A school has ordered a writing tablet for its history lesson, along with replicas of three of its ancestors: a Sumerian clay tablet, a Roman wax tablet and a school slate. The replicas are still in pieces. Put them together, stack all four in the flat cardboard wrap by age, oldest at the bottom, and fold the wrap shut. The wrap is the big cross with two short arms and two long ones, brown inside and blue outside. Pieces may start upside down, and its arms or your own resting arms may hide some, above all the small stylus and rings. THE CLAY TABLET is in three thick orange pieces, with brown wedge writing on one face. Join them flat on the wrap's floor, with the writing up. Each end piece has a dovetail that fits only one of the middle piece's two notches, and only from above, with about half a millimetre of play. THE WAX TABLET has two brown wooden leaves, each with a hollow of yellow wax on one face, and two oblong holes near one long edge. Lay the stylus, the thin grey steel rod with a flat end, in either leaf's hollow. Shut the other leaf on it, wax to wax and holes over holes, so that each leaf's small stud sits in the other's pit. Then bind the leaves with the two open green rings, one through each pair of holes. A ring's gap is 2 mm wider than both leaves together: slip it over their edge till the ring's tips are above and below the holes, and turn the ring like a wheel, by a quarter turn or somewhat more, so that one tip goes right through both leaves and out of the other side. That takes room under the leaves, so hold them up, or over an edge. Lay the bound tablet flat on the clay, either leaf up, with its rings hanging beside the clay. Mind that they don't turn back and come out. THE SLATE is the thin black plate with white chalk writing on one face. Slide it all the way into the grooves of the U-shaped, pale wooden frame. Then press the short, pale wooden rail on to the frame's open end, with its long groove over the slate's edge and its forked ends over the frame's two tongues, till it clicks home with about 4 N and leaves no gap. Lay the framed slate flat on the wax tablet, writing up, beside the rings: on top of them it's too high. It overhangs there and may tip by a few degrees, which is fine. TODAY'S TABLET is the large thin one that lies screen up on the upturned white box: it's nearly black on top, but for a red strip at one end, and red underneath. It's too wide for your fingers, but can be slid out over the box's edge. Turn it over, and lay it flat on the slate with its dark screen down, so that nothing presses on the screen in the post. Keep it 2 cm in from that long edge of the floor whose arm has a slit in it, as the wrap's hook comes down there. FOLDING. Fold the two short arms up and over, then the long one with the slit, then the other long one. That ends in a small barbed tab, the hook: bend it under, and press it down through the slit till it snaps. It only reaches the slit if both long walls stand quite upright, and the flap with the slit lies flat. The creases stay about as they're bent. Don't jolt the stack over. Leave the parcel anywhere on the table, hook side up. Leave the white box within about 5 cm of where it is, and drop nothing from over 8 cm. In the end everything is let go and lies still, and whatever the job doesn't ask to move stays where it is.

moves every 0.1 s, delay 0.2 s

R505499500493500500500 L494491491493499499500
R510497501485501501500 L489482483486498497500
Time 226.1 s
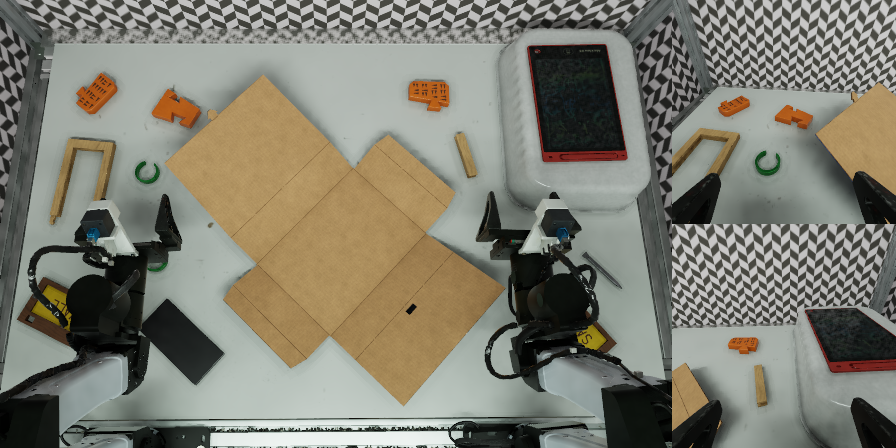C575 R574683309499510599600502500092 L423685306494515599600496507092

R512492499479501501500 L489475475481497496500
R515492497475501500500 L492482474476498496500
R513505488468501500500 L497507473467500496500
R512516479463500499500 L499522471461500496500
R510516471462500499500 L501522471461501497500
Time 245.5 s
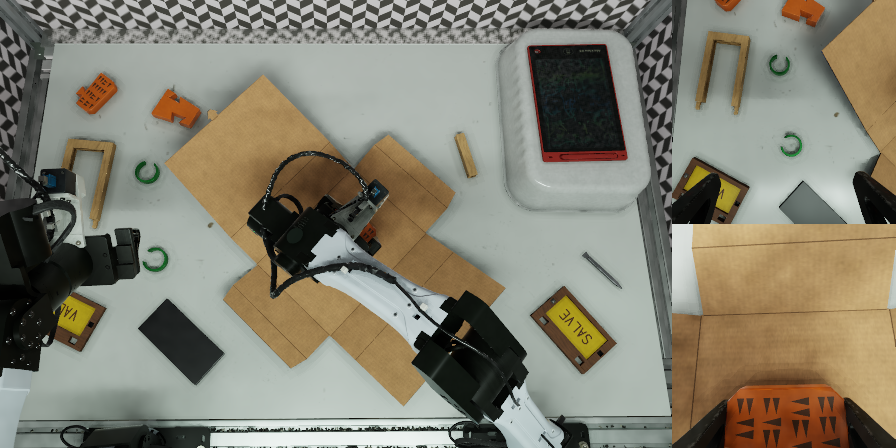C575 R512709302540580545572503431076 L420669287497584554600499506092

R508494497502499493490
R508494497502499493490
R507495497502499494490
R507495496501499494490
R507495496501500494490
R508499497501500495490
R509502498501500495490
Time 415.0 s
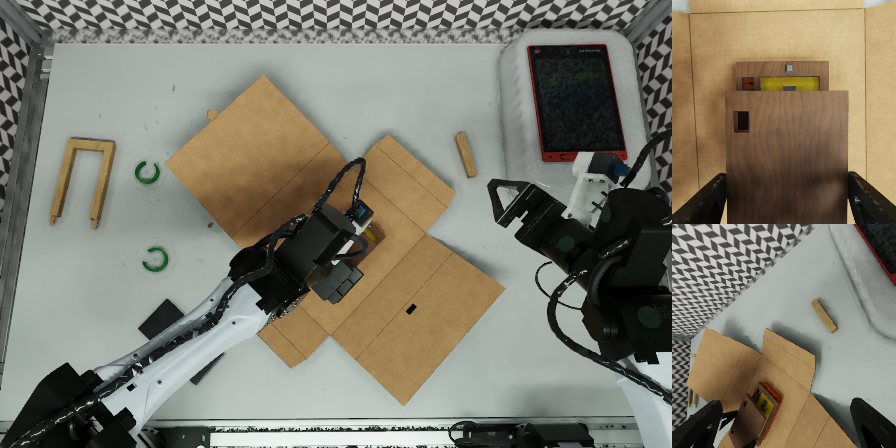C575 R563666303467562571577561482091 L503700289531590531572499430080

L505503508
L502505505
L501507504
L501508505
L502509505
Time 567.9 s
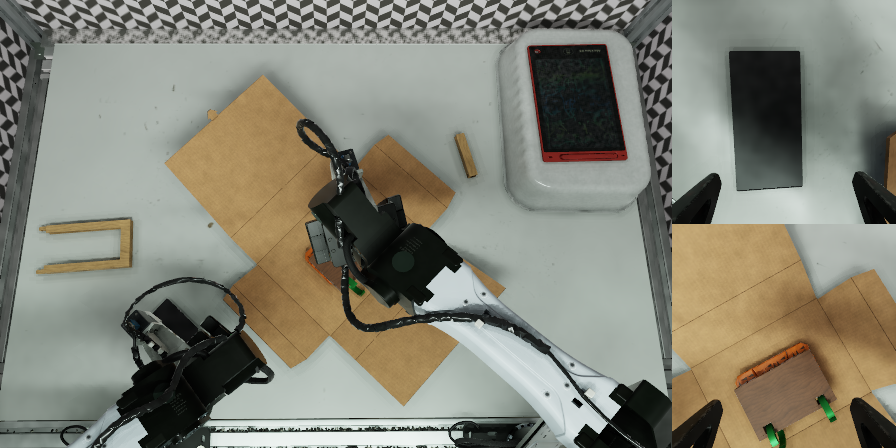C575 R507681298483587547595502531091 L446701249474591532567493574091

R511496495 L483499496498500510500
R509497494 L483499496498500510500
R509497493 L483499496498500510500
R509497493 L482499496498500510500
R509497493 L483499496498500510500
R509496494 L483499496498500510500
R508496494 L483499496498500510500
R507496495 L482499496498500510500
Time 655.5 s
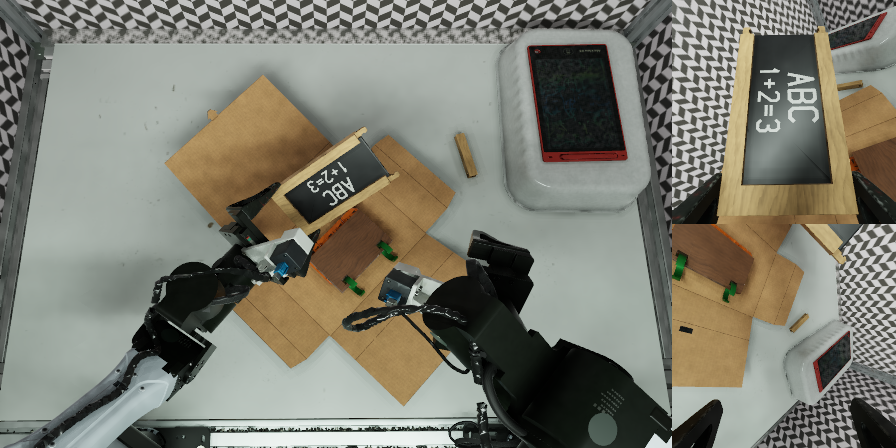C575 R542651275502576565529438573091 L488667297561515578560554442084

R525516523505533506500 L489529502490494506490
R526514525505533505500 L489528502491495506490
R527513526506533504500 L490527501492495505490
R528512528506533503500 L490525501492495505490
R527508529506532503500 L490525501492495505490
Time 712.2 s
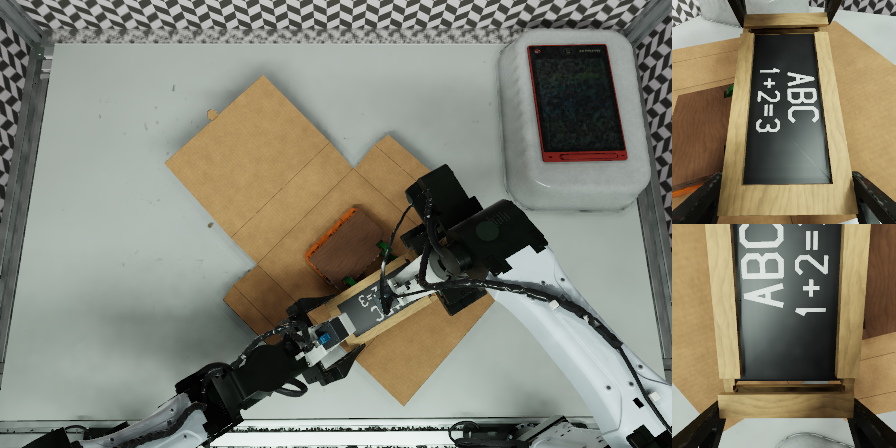C575 R539688279496600502448497585084 L507698260575543549553505415084

R500500503
R500500503
R500500503
R500500503
R500500503
R500500502
R500500502
R500500502
R500500502
R500500502
R500500502
R500500502
R500500502
R500500502
R500500502
R500500502
R500500502
R500500502
R500500502
R500500502
R500500502
R500500502
R498498503
R496495505
R497495505
R497496503 L500501498
R499500502 L500503497
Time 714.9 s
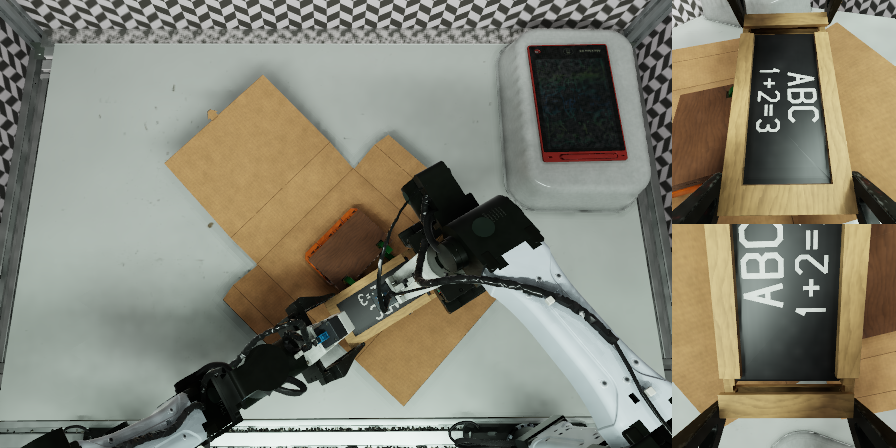C575 R538688280498600502447497585084 L507697261575543550554504416084

R501502502 L500503497
R501502501 L500503497
R501502501 L501503497
R501502501 L500503497
R501502501 L500503497
R501502501 L500503497
R501502501 L500503497
R500502501 L501503497
L501503497
L501502497
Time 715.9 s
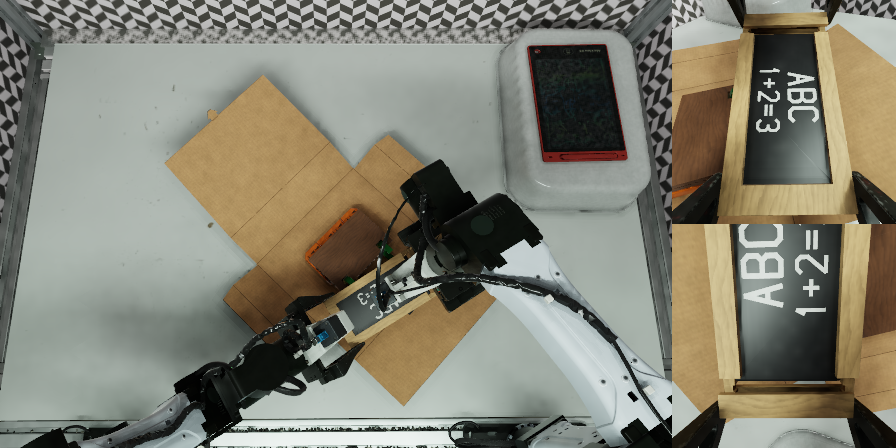C575 R538688280498600502447497585084 L507697261575543550554504416084

L501501497
L501502497
L501502497
L501501497
L501502497
L501502497
L501501497
L501502497
R501500501500502501490 L501501497
R501500501500503501490 L501502497
R500500501500504502490 L501502497
R500500501500505502490 L501501497
R500500501501506503490 L501501497
R499499500501507503490 L501501498
R499498500501506503490 L501500498
R499497500500505503490 L502499498
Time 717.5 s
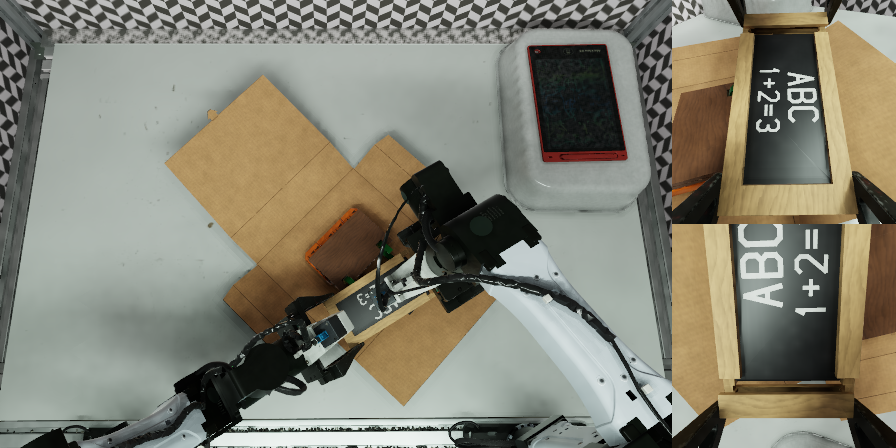C575 R538689280497600502448497585084 L507698260575544550553504416084

R499496500500505503490 L502499498
R499496500500505503490 L502499498
R499496500500504503490 L502499498
R499496500500504503490 L502499498
R499496500500504503490 L502499498
R499496500500504502490 L502499498
R499496500500504502490 L502499498
R499496500500504502490 L502499498
R499496500500504502490 L502499498
R499496500500504502490 L502499498
R499496500500504502490 L502499498
R498496501500504503490 L502499498
R497496502500504503490 L502499498
R496496503500504504490 L502499498
R495496503499504504490 L502499498
R495496502499504505490 L502499498
R494496502499504505490 L502499498
R493497501499503505490 L502499498
R493497501498503505490 L502499498
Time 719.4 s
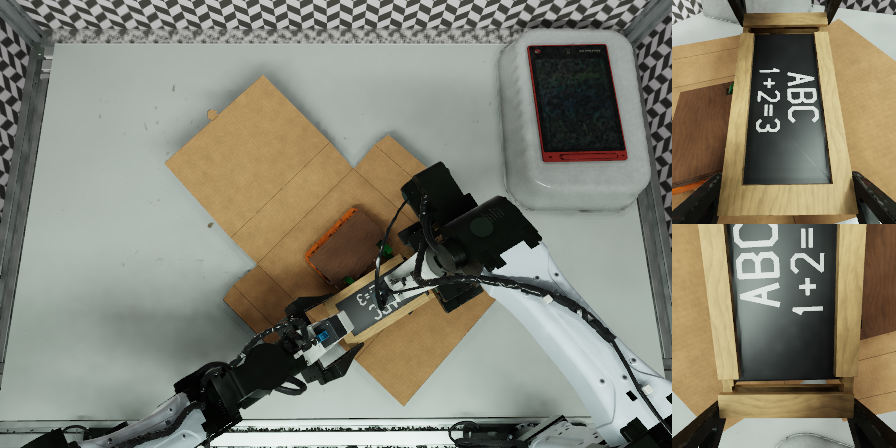C575 R538689280497600502449497586084 L507698260575544550553504416084

R492498500498501505490 L502499498
R491499498498500504490 L502499498
R491499497498499504490 L502499498
R492499496498499504490 L502499498
R492499496498499504490 L502499498
R492499496498499504490 L502499498
R492499496498499504490 L502499498
R492499496498499504490 L502499498
R492499496498499504490 L502499498
R492499496498499504490 L502499498
R492499496498499504490 L502499498
R492499496498499504490 L502499498
R492499496498499504490 L502499498
R492499496498499504490 L502499498
R492499496498499504490 L502499498
R492499496498499504490 L502499498
R492499496498499504490 L502499498
R490500495497498504490 L502499498
R488500495497497503490 L502499498
R486501494497497503490 L502499498
R484501493497496503490 L502499498
R484501493497496503490 L502499498
R485500494497496504490 L503498498
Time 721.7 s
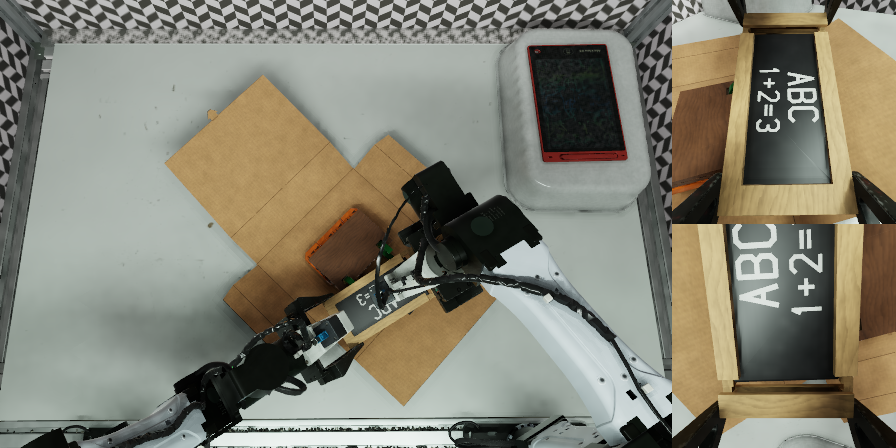C575 R538689280496600501449497586084 L506698260575544550554504416084

R485499494497496504490 L503498499
R486499493497496504490 L503497499
R486499493497496504490 L503497499
R486499493497496504490 L503497499
R486499493497496504490 L503497499
R486499494497496504490 L503497499
R486499493497496504490 L503497499
R486499493497496504490 L503497499
R486499493497496504490 L503497499
R486499493497496504490 L503497499
R486499493497496504490 L503497499
R486499493497496504490 L503497499
R486499493497496504490 L503497499
R486499493497496504490 L503497499
R486499493497496504490 L503497499
R489499495497495503490 L503497499
R492499496497495503490 L503497499
R494500498496494502490 L503497499
R495500498496494502490 L503497499
R496499498496493502490 L503497498
R498498497496493502490 L504496498502502499490
R499498497497494502490 L504496498502503499490
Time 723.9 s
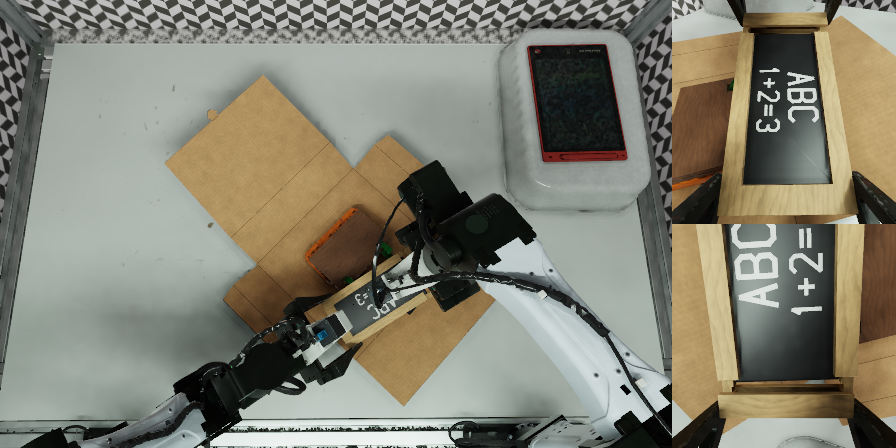C575 R537690280497600501449498586084 L506699260574545550554504416084

R499498496497494501490 L504496498502503499490
R500498495498494501490 L504496498502503499490
R501498495498495500490 L504496498502503499490
R502498494498495500490 L504496498502503499490
R503498494498495500490 L504496498502503499490
R503498494498495500490 L504496498502503499490
R503498494498495500490 L504497498502503499490
R503498494498495500490 L504496498502502499490
R503498494498495500490 L504496498502503499490
R503498494498495500490 L504497498502503499490
R503498493498495500490 L504496498502503499490
R503498493498495500490 L504496497502503499490
R503498493498495500490 L504497497502503499490
R503498493498495500490 L504497497502503499490
R503498493498495500490 L504497497502503499490
R503498493498495500490 L504497497502502499490
R503498493498495500490 L504497497502502499490
R503498494498495500490 L504497497502503499490
R503498494498495500490 L504497497502502499490
R503498493498495500490 L504497497502502499490
R503498493498495500490 L504497497502502499490
R503498494498495500490 L504497498502502499490
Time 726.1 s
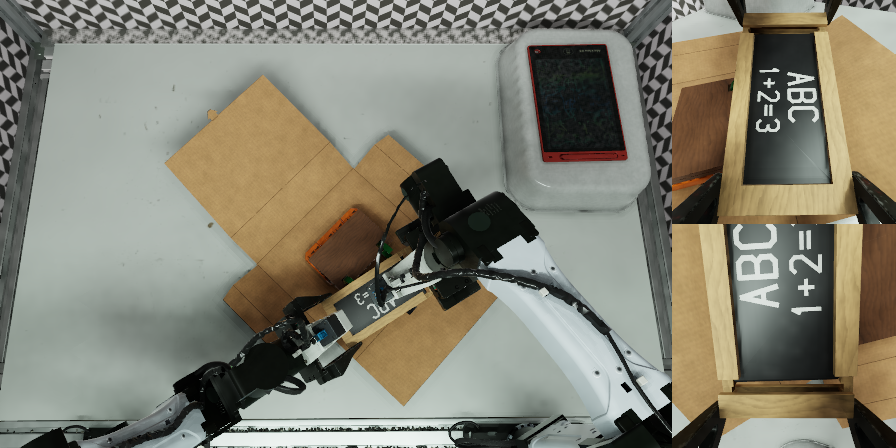C575 R537690280495600500449498586084 L506699261574545550554504416084

R503498494498495500490 L504497498502502499490
R503498493498495500490 L504497497502502499490
R503498493498495499490 L504497497502502499490
R503498493498495499490 L504497498501502499490
R503498494498495499490 L504497497501502499490
R503498494498495500490 L504497497502502499490
R503498493498495499490 L504497497502502499490
R503498494498495499490 L504497498502502499490
R503498494498495499490 L504497497501502499490
R503498493498495499490 L504497497501502499490
R503498493498495499490 L504497497501502499490
R504498491497492500490 L504497497502502499490
R506499488496488500490 L504497497501502499490
R506499488496489500490 L504497497501502499490
R506499488497489499490 L504497497
R506498489497490498490 L504497497
R506498489497491498490 L504497497
R506498489497491498490 L504497498
R506498490497491498490 L504497498
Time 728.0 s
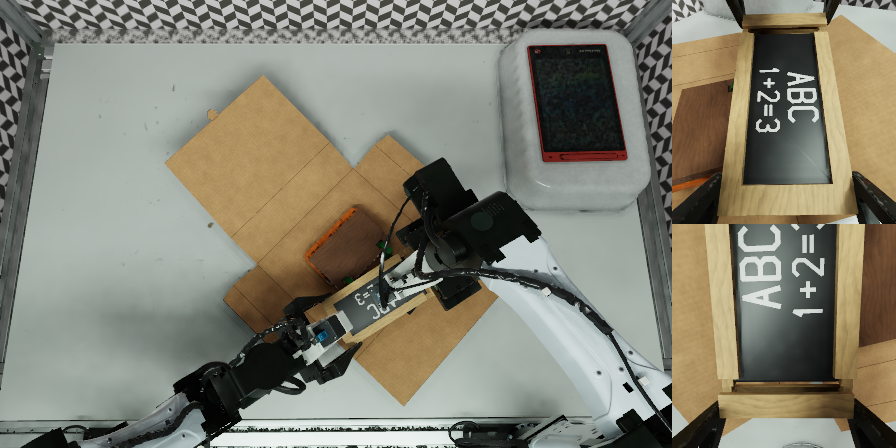C575 R537690280493600499447498585084 L506699260574545550554505416084

R504498493498494499490 L504497498
R503498495499497499490 L504497498
R503498495498496499490 L504497498
R503498495498496499490 L504497498
R503498495498496499490 L504497498
R503498495498496499490 L504497498
R503498495498496499490 L504497498
R503498495498496499490 L504497498
R503498495498496499490 L504497498
R503498495498496499490 L504497498
R503498495498496499490 L504497498
R503498495498496499490 L504497498
R503498495498496499490 L504497498
R503498495499496499490 L504497498
R503498495499496499490 L503497498
R503498495499496499490 L503497499
R503498495499496499514 L503497498
R503498495499496499509 L504497498
R503498495499496499507 L503497499
R502498501501495499500 L501498502497499497490
R501498504503495499500 L500500502495497497490
R501498506503496499500 L499500502494497496490
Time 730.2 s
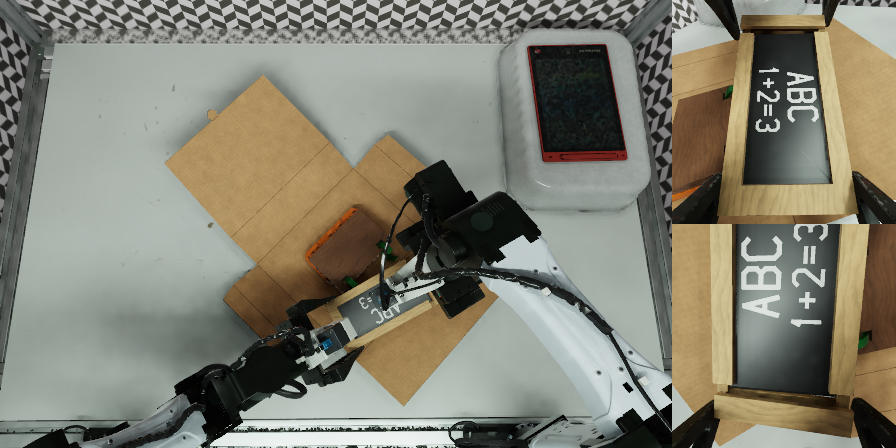C575 R537690277494600494448502585092 L507698259576543549549511414084

R501498507504496499500 L499501502493496496490
R502498508505496499500 L499502502493496496490
R502498508505496498500 L499502502492496496490
R503498508505496498500 L499502502492496496490
R503498509505496498500 L499502502492496496490
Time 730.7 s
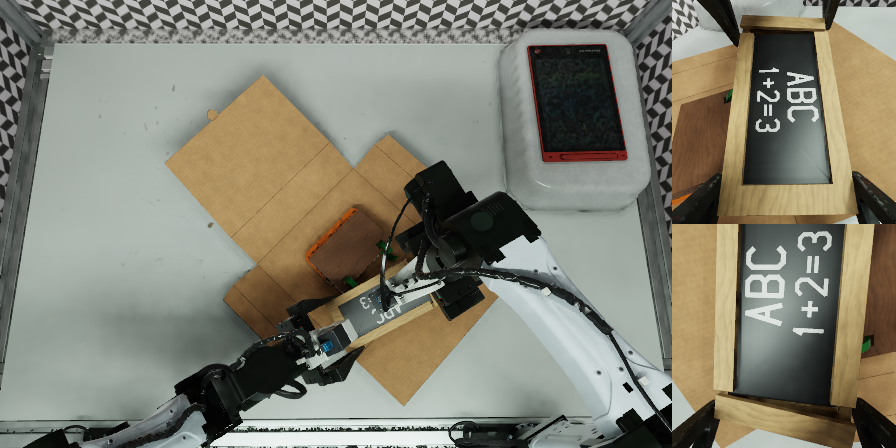C575 R537690276492599493448502585092 L507697260576543549549513414084

R503499508505496498500 L499502502492496496490
R503499508505496498500 L499502502492496496490
R503498509505496498500 L499502502492496496490
R503499509505496498500 L499502502493496497490
R503498509505496498500 L499502502494496497490
R503498509505496498500 L498501503495497498490
R504498509505496498500 L498501503496497498490
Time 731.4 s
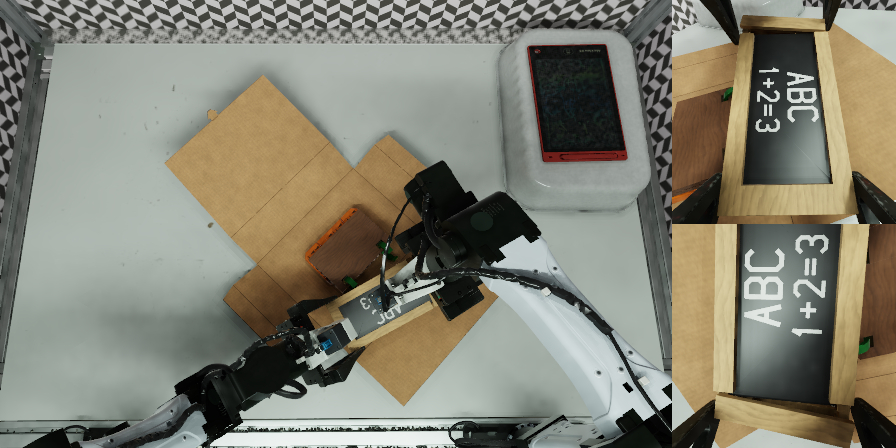C575 R537690276492599493448502585092 L508698259576543548550509414084

R504499508505496498500 L498501503497497498490
R504499508505496498500 L498501503497497499490
R506499504505496497500 L498501503497497499490
R509499500505497497500 L498500503497497499490
R507495499505496498500 L498500503497497499490
R505491500505496497500 L498500505497496499490
